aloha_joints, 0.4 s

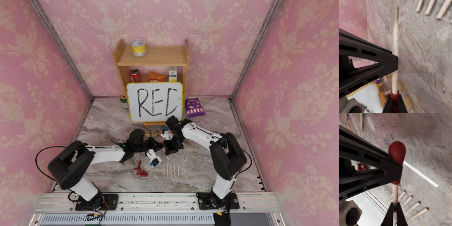R joints 36 100 70 -54 -28 11, 223 -48 85, -21 44 -87, 39 -78 -49, 5. L joints -39 95 38 21 26 104, 270 -14 80, 28 -81 -52, -23 47 -85, 9. Camera -122 -64 874, 63 0 -78, -1 -100 -1
[-0.687, 1.660, 0.672, 0.371, 0.460, 1.809, 0.10, 0.622, 1.744, 1.219, -0.940, -0.493, 0.190, 0.05]

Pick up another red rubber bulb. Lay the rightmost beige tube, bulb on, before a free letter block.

[-0.684, 1.664, 0.675, 0.370, 0.456, 1.814, 0.00, 0.614, 1.761, 1.239, -0.958, -0.502, 0.183, 0.00]
